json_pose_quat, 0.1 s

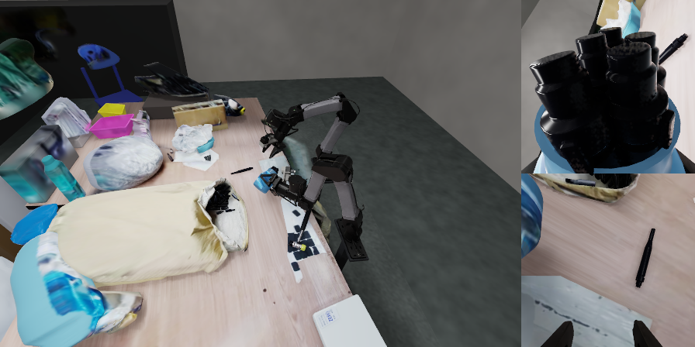R 326 -208 163, 53 18 -83, 56 -81 19, 50. L 353 -65 109, 73 -69 -5, -32 -27 -91, 83. Camera 461 783 954, -7 -73 -68, -100 9 0
{"right": {"position": [0.326, -0.208, 0.163], "rotation": [0.002, 0.904, 0.309, 0.295], "gripper": 0.050}, "left": {"position": [0.353, -0.065, 0.109], "rotation": [0.131, -0.421, 0.588, -0.678], "gripper": 0.083}}

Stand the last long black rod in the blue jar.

{"right": {"position": [0.355, -0.219, 0.146], "rotation": [-0.033, 0.894, 0.267, 0.360]}, "left": {"position": [0.352, -0.065, 0.108], "gripper": 0.042}}
